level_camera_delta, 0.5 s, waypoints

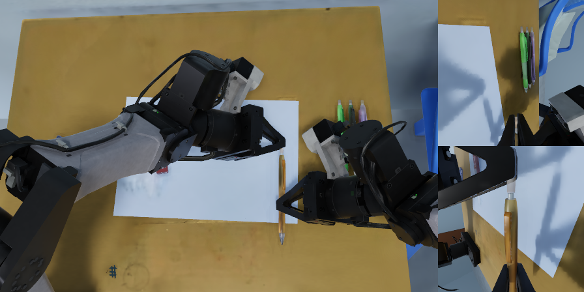R 41 818 198, -77 63 8, 64 77 7, 9. L 29 805 292, 78 62 4, 62 -78 -12, 4. Camera 871, -7 94 34, 100 7 0

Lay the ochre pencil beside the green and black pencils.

R499498504501501500491 L500502489499500500496
